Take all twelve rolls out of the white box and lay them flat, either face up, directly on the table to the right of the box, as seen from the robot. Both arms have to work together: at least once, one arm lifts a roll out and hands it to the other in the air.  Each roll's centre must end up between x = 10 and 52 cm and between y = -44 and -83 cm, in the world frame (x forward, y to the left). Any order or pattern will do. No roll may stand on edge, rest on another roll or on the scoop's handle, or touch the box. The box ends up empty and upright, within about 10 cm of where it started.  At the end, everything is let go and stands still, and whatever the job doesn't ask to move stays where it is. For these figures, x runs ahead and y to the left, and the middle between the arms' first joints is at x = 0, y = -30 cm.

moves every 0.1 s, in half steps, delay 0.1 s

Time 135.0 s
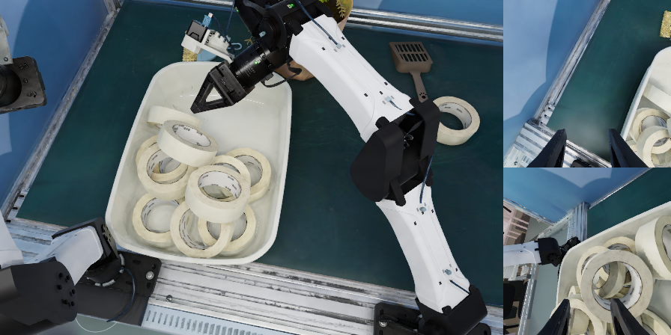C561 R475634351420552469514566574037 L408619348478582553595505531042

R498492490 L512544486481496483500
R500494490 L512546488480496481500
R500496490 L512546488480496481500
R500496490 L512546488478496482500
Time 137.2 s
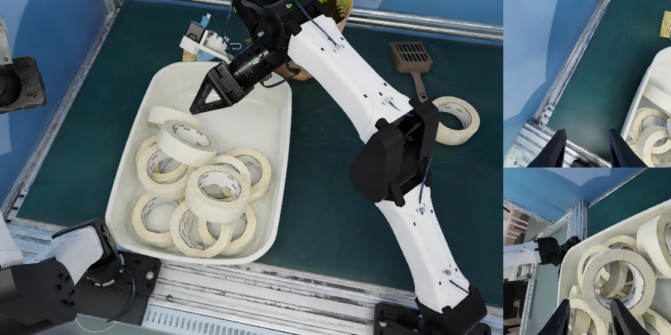C561 R475633350421553469515566573037 L408619348478582553595505531042

R495500495500500500525 L512546488480496481500
R489508494498500500514 L512546488480496481500
R482510491 L512544486481496483500
R478512490 L512546488478496482500
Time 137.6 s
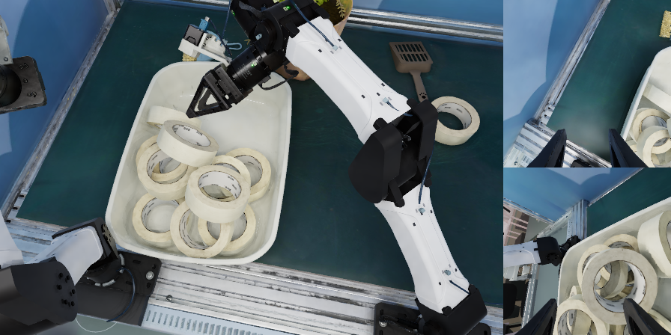C561 R474636349422553467516568572062 L408619348478582553595505531042

R476510490502500502500 L512546488478496482500
R476500490 L512546488480496481500
R476492492507502505500 L512542486481496483500
R478496490507502503500 L512544486481496483500
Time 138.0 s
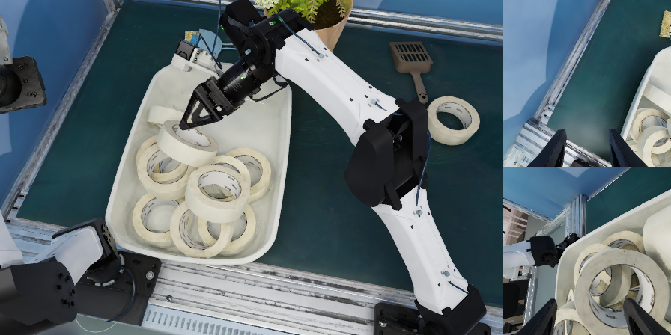C561 R470642347423554465517569570062 L408619348478582553595505531042

R478494492507502503500 L512544488481496483500
R480492490507502505500 L512544488480496481500
R484490489507502507500 L512546488480496481500
R486490488507502507500 L512546488480496481500
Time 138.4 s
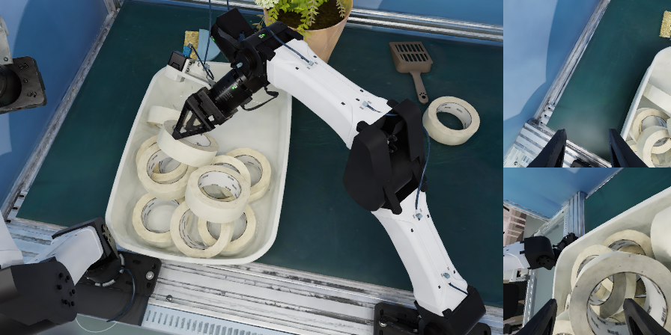C561 R467646345424554465518570569062 L408619348478582553595505531042

R484488491510502508500 L512544488481496483500
R484486491510502508500 L512546488478496482500
R484486491509502506500 L512546488478496482500
R487482494509502506500 L512546488480496481500
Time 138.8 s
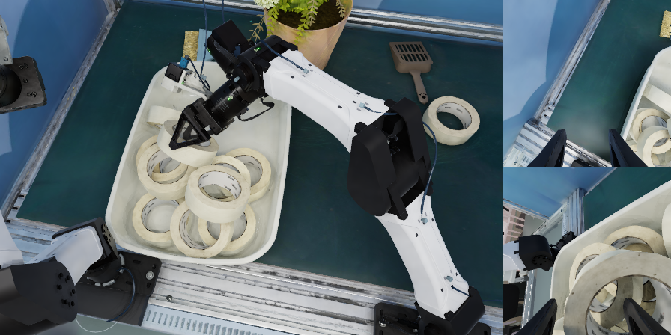C561 R465649342424555465518570569062 L408619348478582553595505531042

R489482496509502506500 L512544486481496483500
R491482496507502507500 L512544486481496483500
R491482496507502507500 L512546488481496483500
R491480496507500507500 L512546488478496482500
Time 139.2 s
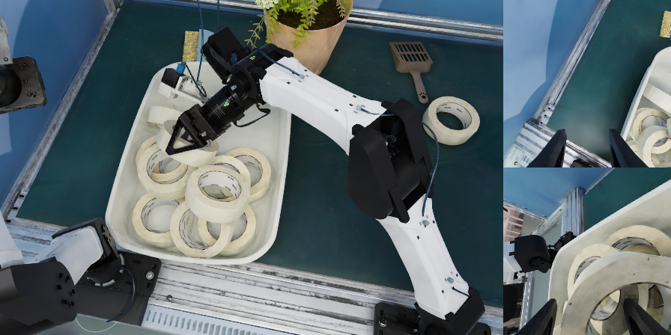C561 R463651340424555466519570569062 L408619348478582553595505531042

R493480495507500507500 L512546488478496482500
R496476499507500507500 L512546488480496481500
R498476500507500507500 L512544486481496483500
R498476500507500505500 L512544486481496483500
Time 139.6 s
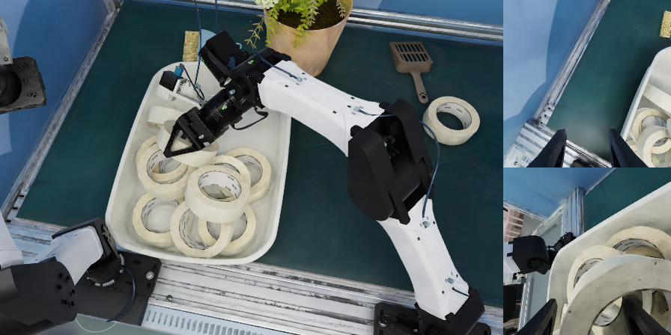C561 R463651340423554466518569570062 L408619348478582553595505531042

R500478498507500505500 L512546488478496482500
R500476498507500505500 L512546488478496482500
R500476500507500505500 L512546488480496481500
R500476500505500505500 L512542486481496483500
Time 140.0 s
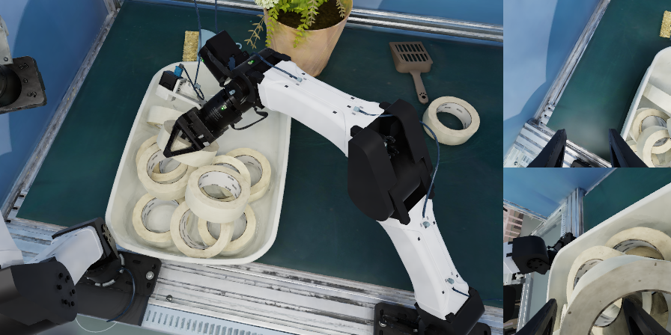C561 R462651340423554466518569570062 L408619348478582553595505531042

R500476500505500505500 L512544486481494483500
R500476500505500505500 L512544488481496483500
R500476498505500505500 L512546488480496481500
R500476500505500505500 L512546488480496481500
R500478498505500505500 L512546488480496481500
R500480500505500505500 L512546488478496482500
R500482500505500503500 L512546488478496482500
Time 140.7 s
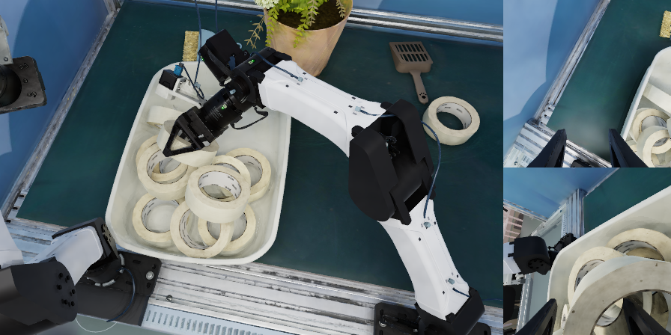C561 R462651340423554467518569571062 L408619348478582553595505531042

R500482500 L512544488481494483500
R500482500 L512542486481494483500
R500482498 L512544486481496483500
R500482498 L510546488480496481500
R500484500 L512546488480496481500
R500486500 L512546488480496481500
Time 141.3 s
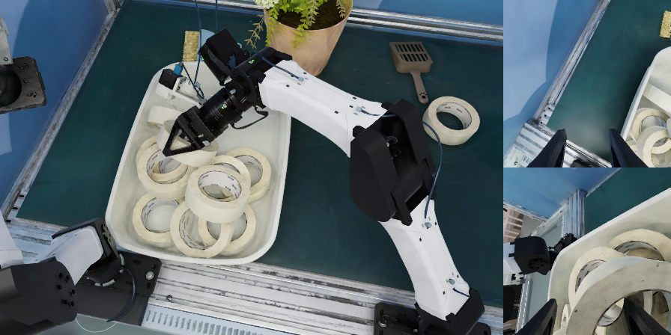C561 R462650340423554467517568571062 L408619348478582553595505531042

R500488500 L512546488481496483500
R500488500 L512546488478496482500
R500488500 L512546488478496482500
R500488500 L512546488480496481500
R500492500 L512542486481496483500
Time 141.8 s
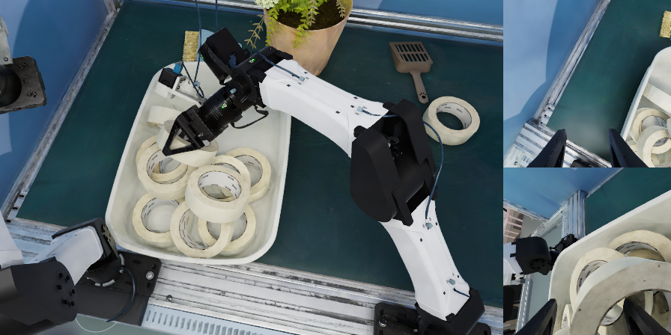C561 R462649340422554467517568572062 L408619348478582553595505531042

L512544486481496483500
L512546488481496483500
L512546488480496481500
L512546488478496482500
R500502500500500500460 L512546488478496482500
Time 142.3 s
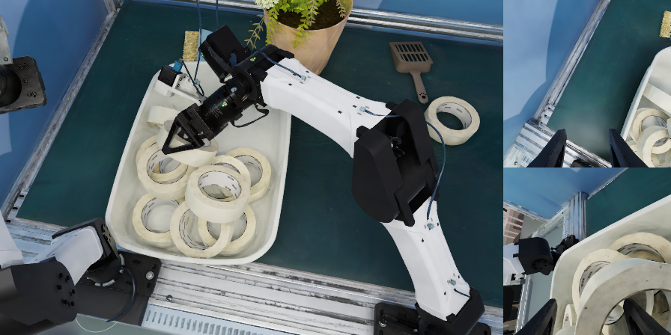C561 R462648340422554468517567572062 L408619348478582553595505531042

R500502500500500500460 L512544488481496483500
R500504500500500500460 L512544486481496483500
R500500500500500502475 L512544486481496483500
R500500500500500502477 L512546488480496481500
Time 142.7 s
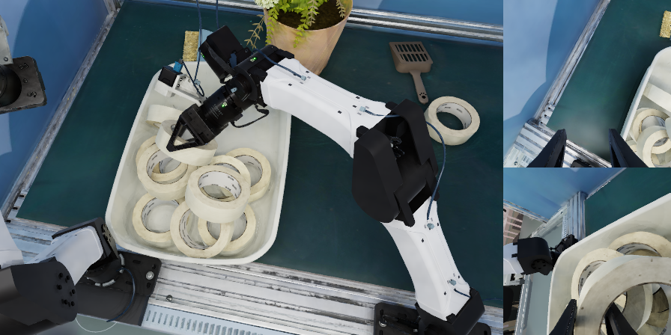C561 R463648340422554468517567572024 L408619348478582553595505531042

R500500500500500502477 L512546488480496481500
R498500500500500502477 L512546488478496482500
L512546488478496482500
L512546488481496483500
